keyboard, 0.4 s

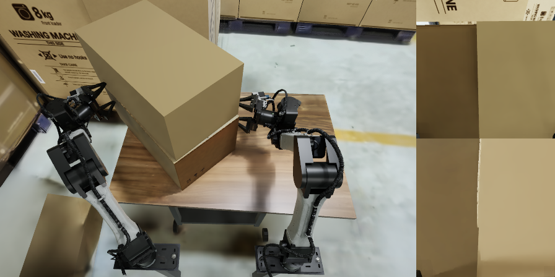R 82 680 569, -95 -1 30, -1 100 -2, 94. L -396 667 650, 58 0 82, 0 -100 0, 94. Camera 891, -2 83 55, 100 2 0

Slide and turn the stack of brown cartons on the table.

R> d1 s24 L> d13 f1 w16 e2
